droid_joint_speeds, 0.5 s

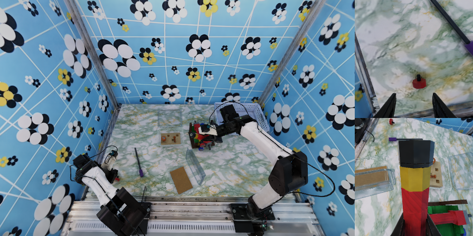R joints 21 94 81 -53 -44 -72, 308 -64 211, 4 75 -66, 97 12 20, 26. L joints 52 58 39 -58 18 67, 153 420 94, 36 -1 -93, -27 -96 -9, 46. Camera -124 65 896, 64 1 -77, 1 -100 0

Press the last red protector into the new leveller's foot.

[0.00, 0.00, 0.00, 0.00, 0.00, 0.00, 1.00, 0.06, 0.08, -0.02, 0.08, -0.01, -0.01, 0.51]
